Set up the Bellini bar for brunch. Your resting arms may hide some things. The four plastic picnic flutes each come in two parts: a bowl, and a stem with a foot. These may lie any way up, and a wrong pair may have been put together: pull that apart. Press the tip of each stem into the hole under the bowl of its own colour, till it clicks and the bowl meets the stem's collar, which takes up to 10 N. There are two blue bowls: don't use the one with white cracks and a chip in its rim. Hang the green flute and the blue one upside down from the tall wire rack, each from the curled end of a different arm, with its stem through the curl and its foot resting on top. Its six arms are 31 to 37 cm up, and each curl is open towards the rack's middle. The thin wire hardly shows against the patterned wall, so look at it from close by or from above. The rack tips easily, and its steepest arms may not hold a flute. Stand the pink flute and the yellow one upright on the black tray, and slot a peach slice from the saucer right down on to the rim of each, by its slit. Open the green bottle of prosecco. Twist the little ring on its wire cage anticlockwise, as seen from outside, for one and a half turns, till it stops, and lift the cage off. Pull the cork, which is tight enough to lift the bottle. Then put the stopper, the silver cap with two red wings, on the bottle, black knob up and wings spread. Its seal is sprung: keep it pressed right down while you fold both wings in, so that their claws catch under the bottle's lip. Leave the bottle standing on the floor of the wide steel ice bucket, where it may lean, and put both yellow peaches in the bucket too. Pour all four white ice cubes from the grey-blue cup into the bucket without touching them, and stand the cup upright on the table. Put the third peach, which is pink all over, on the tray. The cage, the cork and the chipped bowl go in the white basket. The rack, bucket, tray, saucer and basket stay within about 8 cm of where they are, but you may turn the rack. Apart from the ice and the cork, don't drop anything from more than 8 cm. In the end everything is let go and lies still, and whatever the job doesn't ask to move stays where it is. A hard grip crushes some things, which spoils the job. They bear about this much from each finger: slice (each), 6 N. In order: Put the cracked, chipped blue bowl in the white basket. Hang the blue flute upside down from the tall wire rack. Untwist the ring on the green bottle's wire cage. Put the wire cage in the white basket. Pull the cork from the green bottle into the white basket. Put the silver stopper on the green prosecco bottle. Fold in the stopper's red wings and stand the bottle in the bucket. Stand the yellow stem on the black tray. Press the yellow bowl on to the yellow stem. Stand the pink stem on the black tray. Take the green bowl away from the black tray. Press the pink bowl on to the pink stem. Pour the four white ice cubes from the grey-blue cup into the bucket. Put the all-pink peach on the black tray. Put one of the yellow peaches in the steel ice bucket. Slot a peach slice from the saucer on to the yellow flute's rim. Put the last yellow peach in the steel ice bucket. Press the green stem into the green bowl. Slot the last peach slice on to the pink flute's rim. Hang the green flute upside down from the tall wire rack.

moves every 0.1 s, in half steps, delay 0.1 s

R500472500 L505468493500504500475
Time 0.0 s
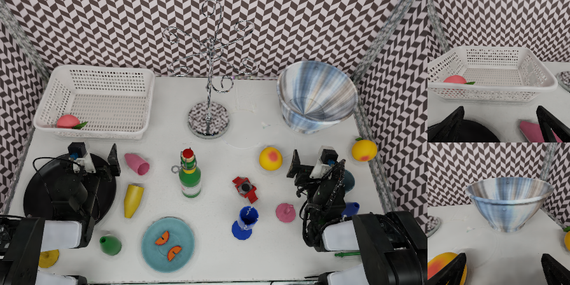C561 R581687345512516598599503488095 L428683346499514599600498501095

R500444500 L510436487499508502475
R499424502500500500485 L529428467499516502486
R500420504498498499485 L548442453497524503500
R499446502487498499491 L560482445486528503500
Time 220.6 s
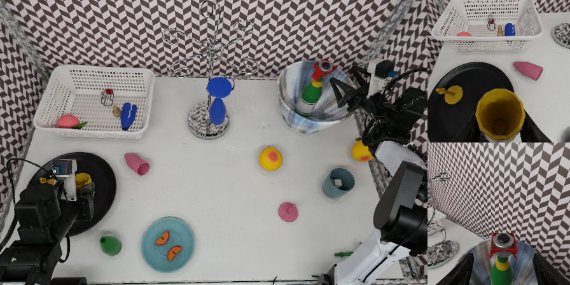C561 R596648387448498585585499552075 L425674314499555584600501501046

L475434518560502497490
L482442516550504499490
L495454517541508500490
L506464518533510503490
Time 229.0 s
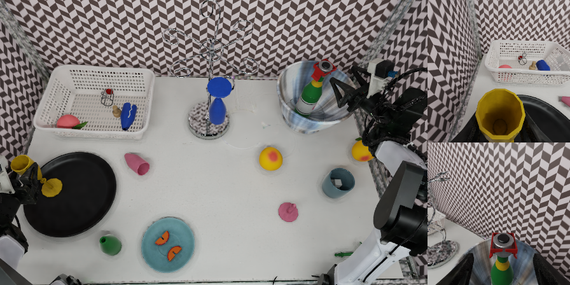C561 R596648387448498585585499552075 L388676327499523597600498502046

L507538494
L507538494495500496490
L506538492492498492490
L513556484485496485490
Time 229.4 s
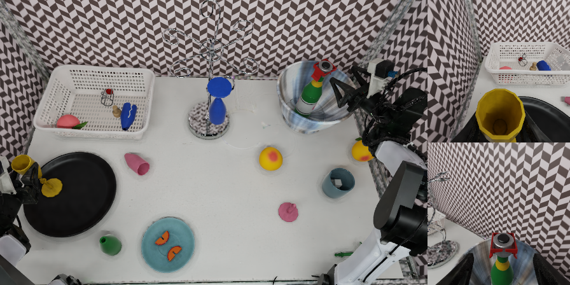C561 R596648387448498585585499552075 L388678328500521598600499501046

L516564478481496483490
L520580474477494477490
L519590469473492476490
L520594467471492475490
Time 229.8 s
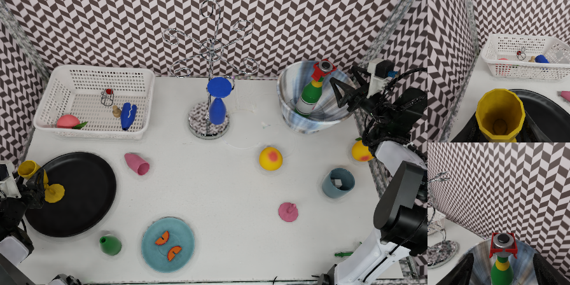C561 R596648387448498585585499552075 L390685326501527596600492502046

L520592467470490474490
L513570479477492482490
L510550491484494487490
L504532491488496493490
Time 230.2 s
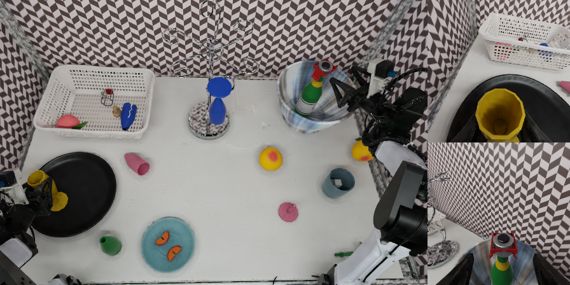C561 R596648387448498585585499552075 L391694323501536593599484506046

L500522485492496494490
L503518482493498497490
L511518479493498495490
L517518485493500497490
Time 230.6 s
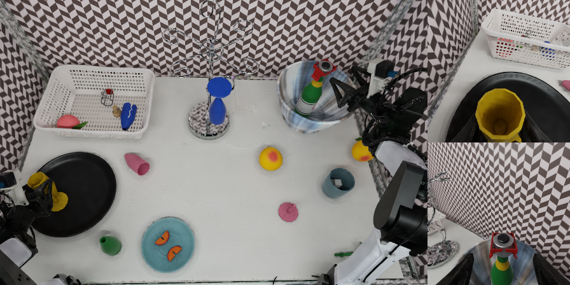C561 R596648387448498585585499552075 L390694322500537593598483507046

L523518492493500497490
L511486505502502505490
L496456514511504515490
L486426522520504524490
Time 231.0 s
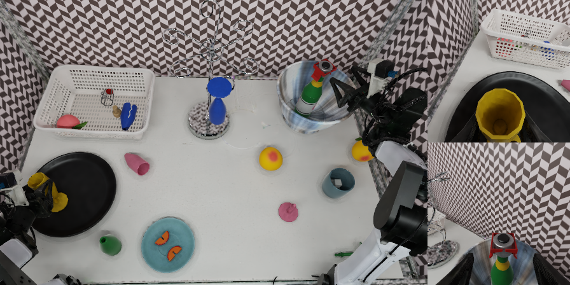C561 R596648387448498585585499552075 L391693322500536593599484506046

L479404530526506530490
L486422524522506524490
L494450515515506517490
L502476505508504508490
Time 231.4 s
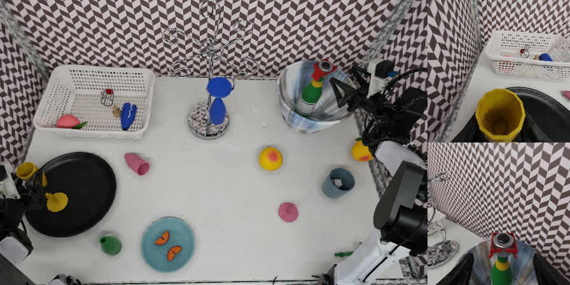C561 R596648387448498585585499552075 L387683326498526597600495504046

L506488502504504506490
L506490502502504505490
L506490502
L506492502
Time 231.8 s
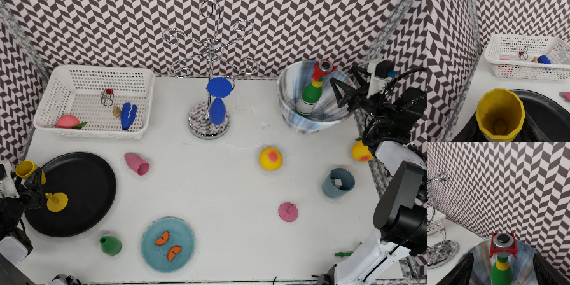C561 R596648387448498585585499552075 L388682326499525597600495503046

L505492504
L503492503
L503492503
L504492502
L504492502
L503492503
L503492503
L504492502
R494516474500500500460 L503478503
R487532449500500500460 L503464503
R483542426500500500479 L506454502
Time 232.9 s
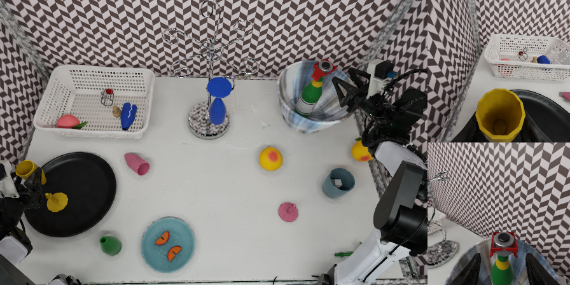C561 R595653385448500585585501552036 L388680326499525597600496502046

R486512436505500498500 L504462500
R486490434513500495500 L508472497
R484490428516498494500 L510480498
R479508415511498494500 L510474496
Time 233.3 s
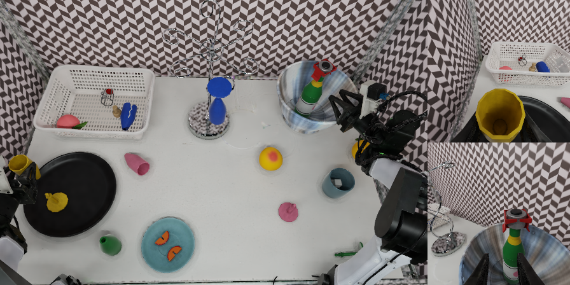C561 R593660375449501586586502551036 L388674327499523597600497502046

R484504435510498496500 L508476497
R481502436510498496500 L513484490
R479502431511498494500 L516494483
R474514416507498494500 L521494476
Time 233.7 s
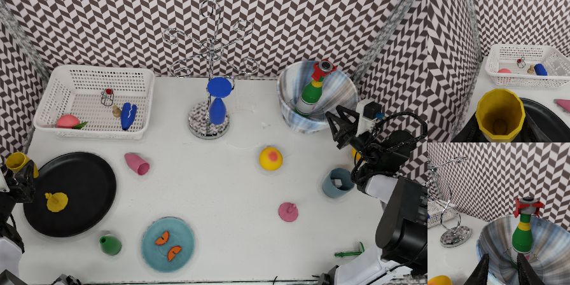C561 R590665364449501586586502551036 L388670326499523597600497502046

R480504433507496494500 L517496479
R479504435504494491500 L521506476
R476510432499492487500 L525518471495502496490
R471524419494490484500 L527522466495500496490
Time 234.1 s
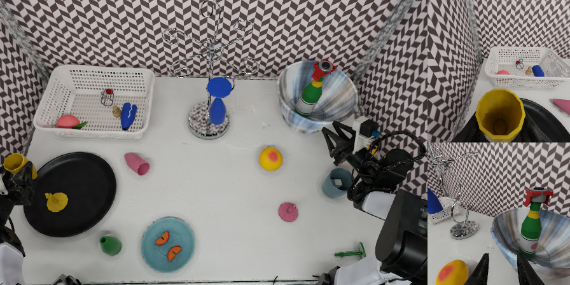C561 R588668354448502585585501552036 L390667323498522598600498502046

R476524434492490488500 L525522471494502498490
R476534434488488488500 L525522471494502498490
R472546428481488488500 L525524471494502498490
R466552414479486487500 L530526465495502496490
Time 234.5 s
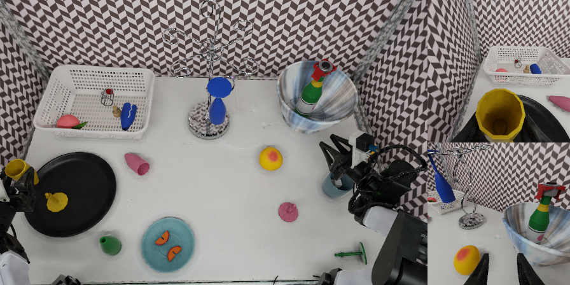C561 R585671344445509583583498555036 L392668319498522598600498503046

R470544427482488490500 L527524472495502496490
R471550425480486492500 L520522482493502495490
R468556420475486492500 L515524491493502495490
R463558407473486491500 L511524494493502495490
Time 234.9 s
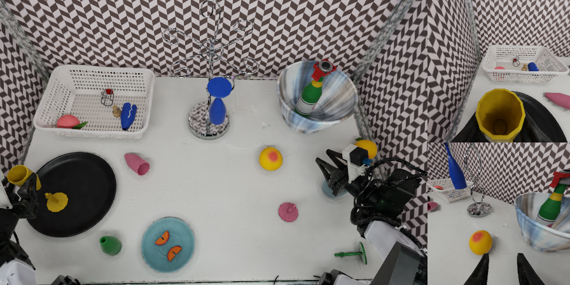C561 R582675334443519580581495558036 L394668316498522598600498503046

R464550420478486495500 L510520496494502498490
R462556415476486496500 L509518495
R461560410473484497500 L509518495
R460558399474484496500 L509518495
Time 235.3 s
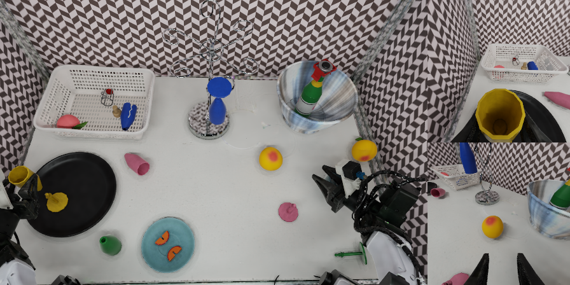C561 R579681324442530576578495562036 L394668316498522597600498502046

R462544415477486497500 L509516495
R460544414479484498500 L509516495
R460544414480484496500 L509516495
R463544413478486495500 L509516495
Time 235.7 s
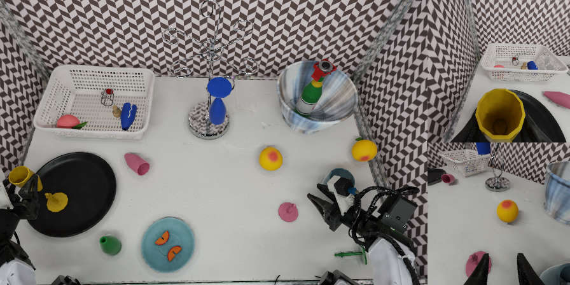C561 R576687313440539570575497566036 L394668316498523597600497502046

R465538418481488494500 L509516495
R468528437486490498500 L508514497
R470532453487492501500 L508514497
R469536465488492504500 L506512496
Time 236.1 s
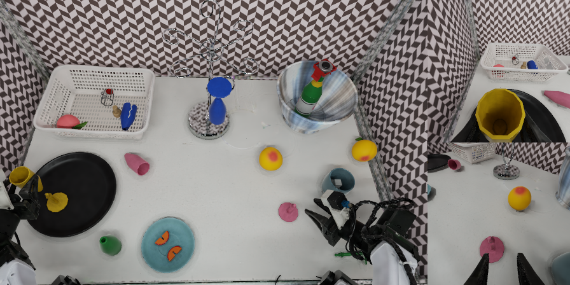C561 R574691306440546565572496569036 L395669316498523597600497502046

R472538473490494504500 L506512496
R478532480491496505500 L506512496
R481526483494496504500 L506512496
R484522487494498504500 L506512496
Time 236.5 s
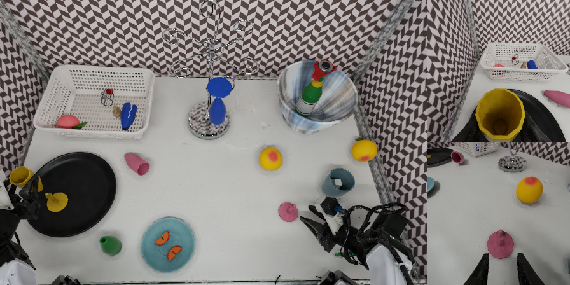C561 R572696303439549563571498570036 L395669316499523597600497502046

R482522486494498504500 L506510496
R482522486491498505500 L505508498
R484520487493498506500 L503504499
R486514488493498506500 L503504499
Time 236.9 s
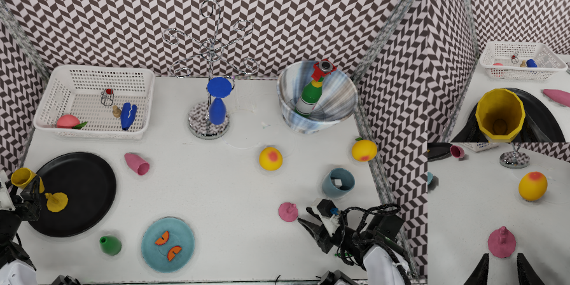C561 R571698303439550562570497571036 L395670316499524597600497502046

R486510488495498507500 L503504499
R486506488495500507500 L503504499
R486506488494500508500 L503504499
R484506487492500510500 L503504499
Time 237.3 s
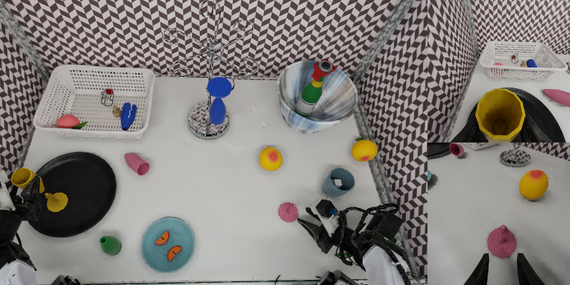C561 R571699303440551562570497571036 L395670316499524597600497502046

R484504487494498508500
R484504487494498508500
R486504488494498508500
R486504488494498508500
R486504488494498508500
R486502488494500508500
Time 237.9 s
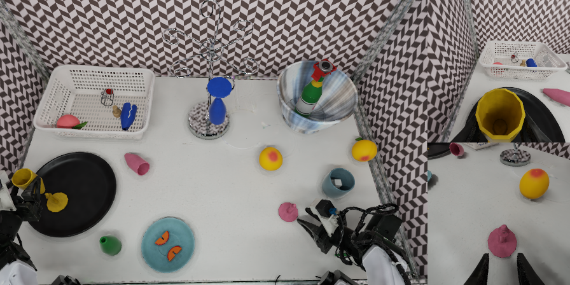C561 R571700303439551561570498571036 L396670315499524597600497502046

R486502488495500507500
R486502488495498507500
R486502488495498507500
R486502488494498508500
